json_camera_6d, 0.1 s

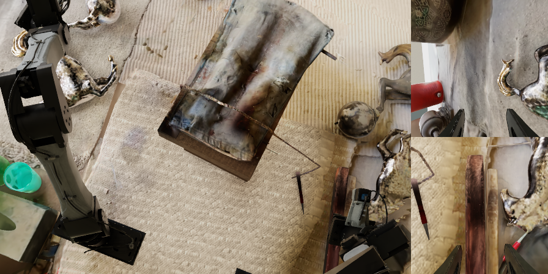R 353 208 1125, 11 -25 96, 98 18 -7, 52. L -449 -303 1158, -59 -34 73, 61 41 68, 49. Camera 1229, 0 -27 -96
{"right": {"position": [0.353, 0.208, 1.125], "rotation": [0.157, -0.951, -0.267, 0.981, 0.181, -0.070], "gripper": 0.052}, "left": {"position": [-0.449, -0.303, 1.158], "rotation": [0.526, -0.850, 0.034, 0.612, 0.406, 0.679], "gripper": 0.049}}

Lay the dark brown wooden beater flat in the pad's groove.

{"right": {"position": [0.342, 0.222, 1.143], "rotation": [0.178, -0.953, -0.246, 0.980, 0.194, -0.044], "gripper": 0.052}, "left": {"position": [-0.449, -0.303, 1.158], "rotation": [0.527, -0.849, 0.033, 0.612, 0.406, 0.679], "gripper": 0.050}}
